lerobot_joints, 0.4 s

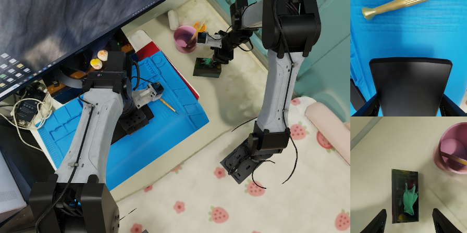R joints -36 135 75 -26 -24 -80, 360 -430 54, 30 29 -91, 70 -71 0, 66. L joints -41 125 100 -64 0 54, 319 -26 203, 1 -1 -100, -100 9 -2, 79. Camera 97 -11 868, 20 -17 -97, -65 -76 0
{"right_j1.pos": -36.4, "right_j2.pos": 134.6, "right_j3.pos": 74.6, "right_j4.pos": -25.8, "right_j5.pos": -23.8, "right_j6.pos": -80.4, "right_grip.pos": 70, "left_j1.pos": -40.8, "left_j2.pos": 124.7, "left_j3.pos": 100.0, "left_j4.pos": -64.3, "left_j5.pos": 0.0, "left_j6.pos": 54.2, "left_grip.pos": 84}

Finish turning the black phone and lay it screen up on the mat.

{"right_j1.pos": -36.4, "right_j2.pos": 135.0, "right_j3.pos": 75.1, "right_j4.pos": -27.1, "right_j5.pos": -24.3, "right_j6.pos": -80.4, "right_grip.pos": 69, "left_j1.pos": -40.9, "left_j2.pos": 124.6, "left_j3.pos": 99.7, "left_j4.pos": -65.0, "left_j5.pos": 0.0, "left_j6.pos": 54.4, "left_grip.pos": 68}
